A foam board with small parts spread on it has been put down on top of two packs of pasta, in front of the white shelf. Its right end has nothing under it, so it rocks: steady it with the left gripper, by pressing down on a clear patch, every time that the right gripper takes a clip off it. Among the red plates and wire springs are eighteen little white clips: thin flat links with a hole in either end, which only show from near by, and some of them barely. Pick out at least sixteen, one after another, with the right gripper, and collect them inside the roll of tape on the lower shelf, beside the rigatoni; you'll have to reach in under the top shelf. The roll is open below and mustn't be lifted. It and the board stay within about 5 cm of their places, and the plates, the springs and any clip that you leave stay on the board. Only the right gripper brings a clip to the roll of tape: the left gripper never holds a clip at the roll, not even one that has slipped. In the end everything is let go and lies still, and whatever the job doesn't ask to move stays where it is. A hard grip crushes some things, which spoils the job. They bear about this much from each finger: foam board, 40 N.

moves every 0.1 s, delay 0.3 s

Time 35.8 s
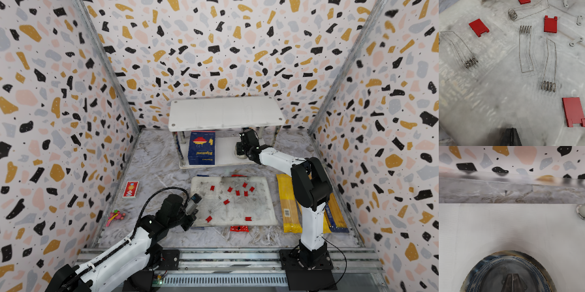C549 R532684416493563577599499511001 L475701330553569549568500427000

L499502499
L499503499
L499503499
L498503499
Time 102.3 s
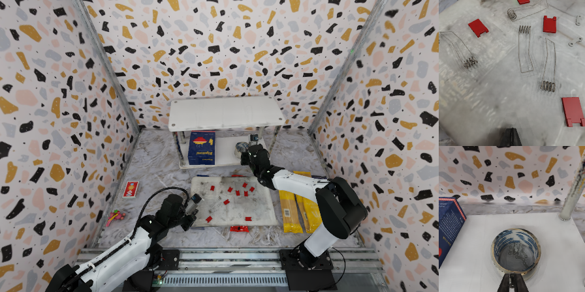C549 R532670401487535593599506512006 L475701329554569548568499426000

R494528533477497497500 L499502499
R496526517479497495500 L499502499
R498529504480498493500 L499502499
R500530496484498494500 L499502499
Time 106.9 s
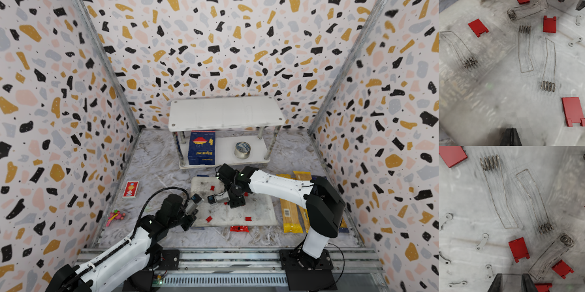C549 R512695340484598510473486595018 L475701329553569548568499426000

R511502486495496495500 L499502499
R509501488496497496500 L499502499
R507501490497498497500 L499502499
R504500493 L499502499
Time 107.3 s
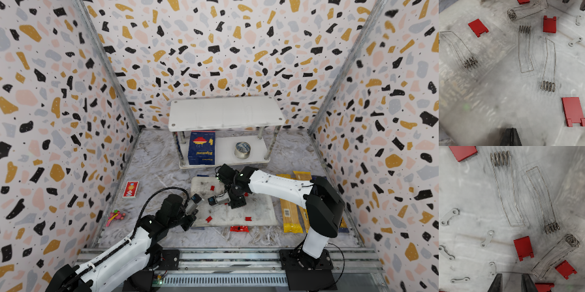C549 R514696338487599507469489594018 L475701329553569548568499426000

R502500496 L499502499
R501499499 L499502499
R501499500 L499502499
L499502499
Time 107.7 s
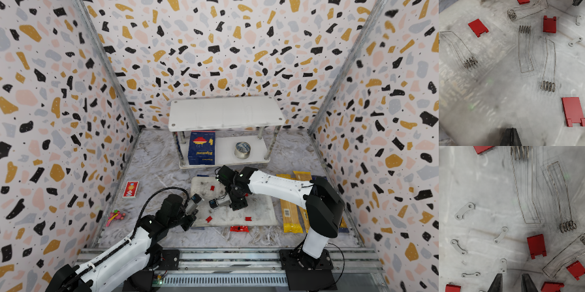C549 R515696336489599505467492594018 L475701329553569548568499426000

L499502499
R504510498498499498500 L499502499
R508521495496498495500 L499502499
R509528495494499493500 L499502499
R508532496494499492500 L499502499
R507531497494500492500 L499502499
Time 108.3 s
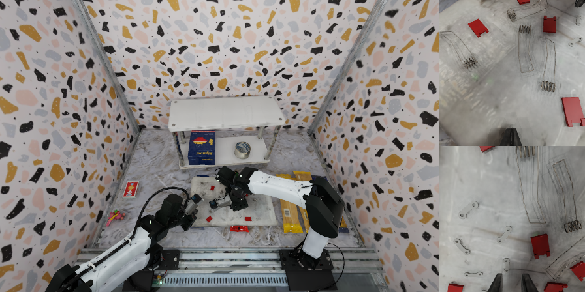C549 R516697335490599504466493594018 L475701329553569548568499426000

R506527497495500493500 L499502499
R503518500497500496487 L499502499
R502516500497500496487 L499502499
R502512499497500496494 L499502499
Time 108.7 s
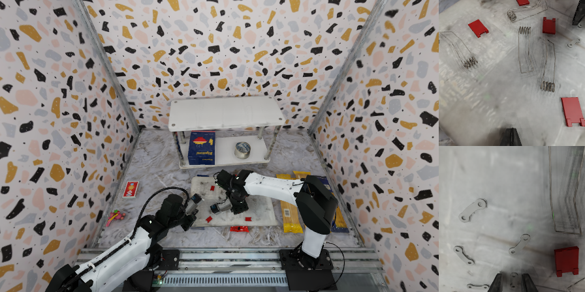C549 R518703334496600499465500594018 L475701329554569548567499426000

R503509498498500497500 L499502499
R495482507505502506500 L499502499
R487455516513504515500 L499502499
R489447535521516522505 L499502499
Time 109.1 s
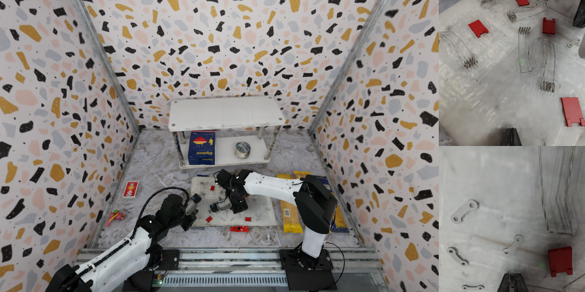C549 R517703335495600500466499594006 L475701329554569548567499426000

R494448553526529527500 L499502499
R503455571527537527500 L499502499
R509458586527541527500 L499502499
R507448596530540531500 L499502499
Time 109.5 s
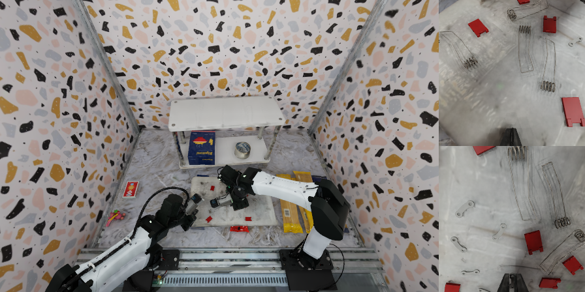C549 R515690339478597515475480595006 L475701329553569548568499426000

R506436600534540535500 L499502499
R508438601535539537500 L499502499
R510443602535539538500 L499502499
R516444600534539539500 L499502499
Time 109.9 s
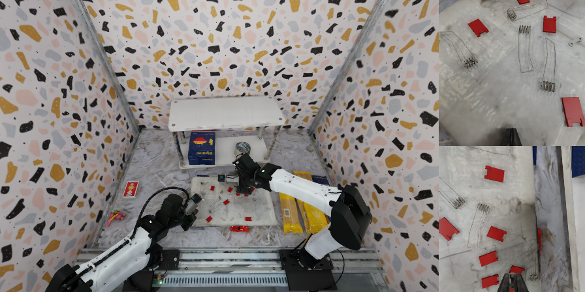C549 R520680363468583546519458589006 L475701329553569548568499426000

R519443600534540540500 L499502499
R521471589525540538500 L499502499
R522495578516540537500 L499502499
R518516566503538535500 L499502499
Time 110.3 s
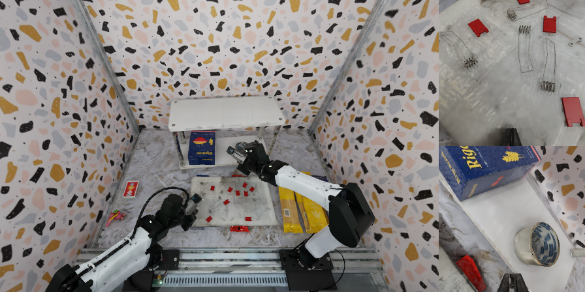C549 R524669387468558575557449564006 L475701329553569548568499426000

R515526559493536534500 L499502499
R509515550491530534500 L499502499
R504509541490525532500 L499502499
R505510520487519523500 L499502499
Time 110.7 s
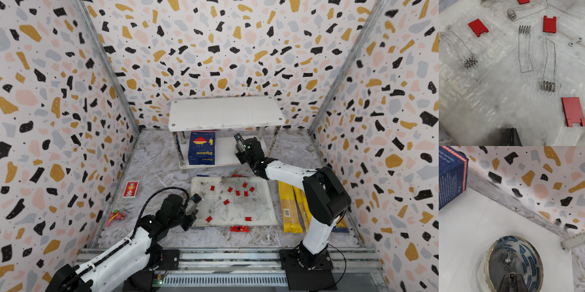C549 R529678409485548586589469533006 L475701329553569548568499426000

R505515504484514515500 L499502499
R505516498487509508500 L499502499
R505514500492507505500 L499502499
R504509504497505503500 L499502499
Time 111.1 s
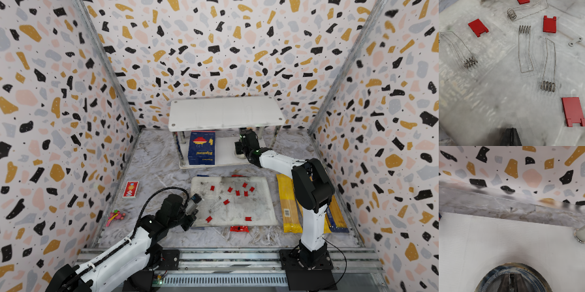C549 R529679417489554583598492518006 L475701329553569548568499426000

R503505508500505502500 L499502499
R503502510501504502500 L499502499
R502501511502504502500 L499502499
R503499509502504502500 L499502499
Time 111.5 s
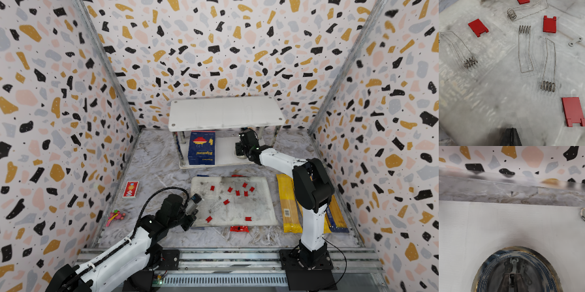C549 R530683414490563577599498515006 L475701329553569548568499426000

R503497507502503501500 L499502499
R502495506503502501500 L499502499
R501494504503501500500 L499502499
R500497503 L499502499
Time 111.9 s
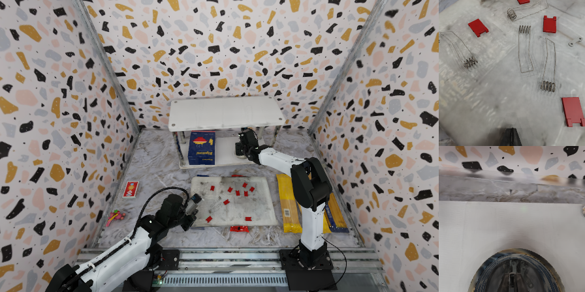C549 R530685416491563577599499513006 L475701329553569548568499426000

R500498501 L499502499
R500499501 L499502499
L499502499
L499502499
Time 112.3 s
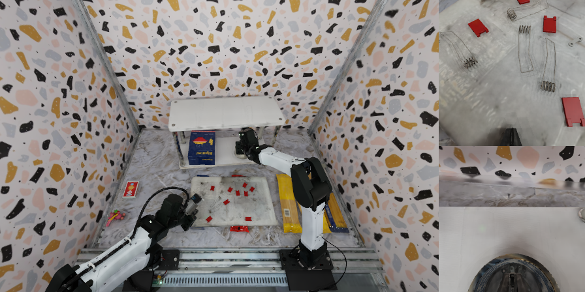C549 R531683417492562578599499511006 L475701329553569548568499426000

L499502499
L499502499
R504512491494500497500 L499502499
R509523482488500493500 L499502499
R504512491494500497514 L499502499
R498497502502500501506 L499502499
R494464509518501506500 L499502499
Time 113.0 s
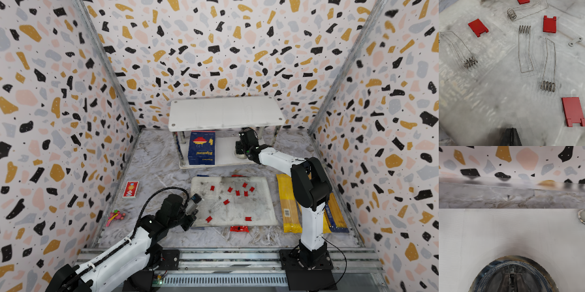C549 R531683417492562578599499511006 L475701329553569548568499426000

R492437511530502510500 L499502499
R498446486528501509500 L499502499
R502454463524500508500 L499502499
R502476431507498510507 L499502499
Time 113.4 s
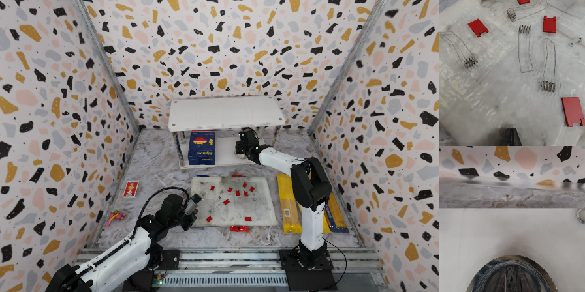C549 R531683418493559580600499510012 L475701329553569548568499426000

R502495414492496512507 L499502499
R504512403474497515500 L499502499
R506525397460499516500 L499502499
R503529399452503516500 L499502499
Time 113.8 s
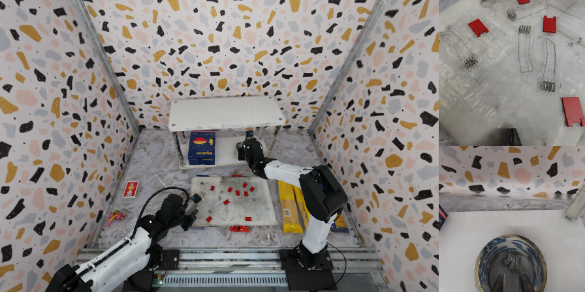C549 R533678401488548587599505511018 L475701329553569548568499426000

R502533398448506515500 L499502499
R503537396445510510500 L499502499
R504534396445514507500 L499502499
R505536398446517500500 L499502499
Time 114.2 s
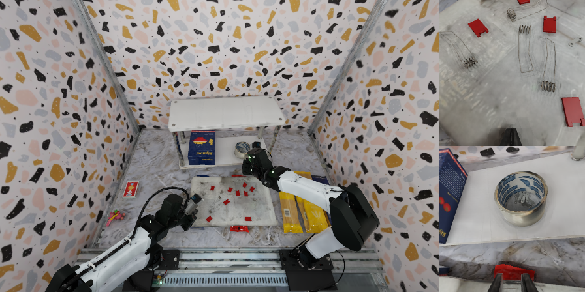C549 R533679378479567571597522507018 L475701329553569548568499426000

R506540400446519494500 L499502499
R504535424458515494500 L499502499
R503528446470511495500 L499502499
R505513466483507497500 L499502499
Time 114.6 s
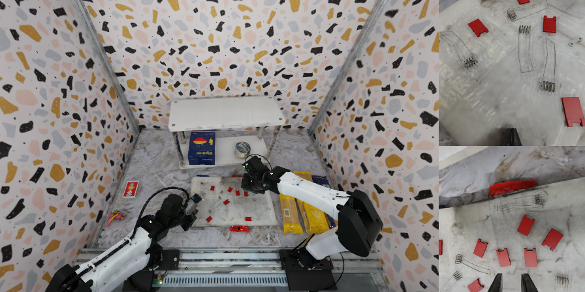C549 R531689352479592534595527485018 L475701329553569548568499426000

R505504478490504498500 L499502499
R506502482492502498500 L499502499
R507502484493501498500 L499502499
R507502485494500498500 L499502499
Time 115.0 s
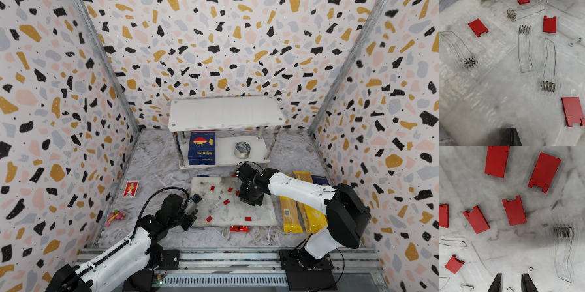C549 R529696340484598512593519469018 L475701329553569548568499426000

R507502485494500497500 L499502499
R507502487495500497500 L499502499
R505501490496500498500 L499502499
R503501494 L499502499
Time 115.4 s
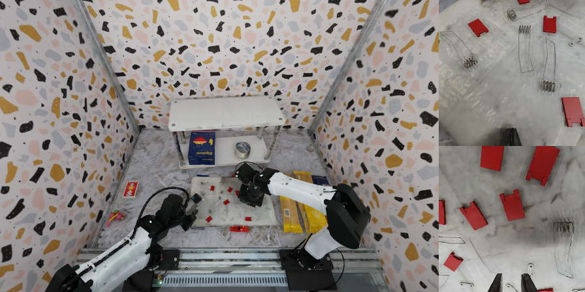C549 R530697339484598510593518468018 L475701329553569548568499426000

R502500497 L499502499
L499502499
L499502499
L499502499
